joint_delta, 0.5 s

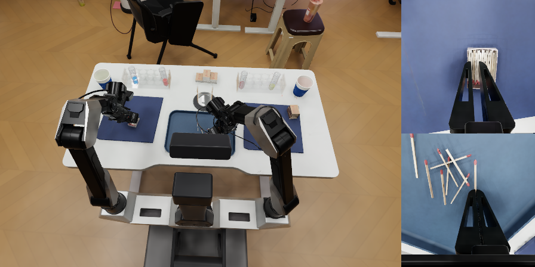R joints 39 119 -77 37 -2 11, 295 -97 15, 20 11 -97, 48 -88 -1, 1. L joints -2 109 -61 21 -5 10, 354 300 33, 39 -10 -91, -24 -97 0, 8. Camera -177 -21 909, 47 1 -88, 2 -100 1

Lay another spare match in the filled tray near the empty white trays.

R487460416628503472499 L430476433590533391501
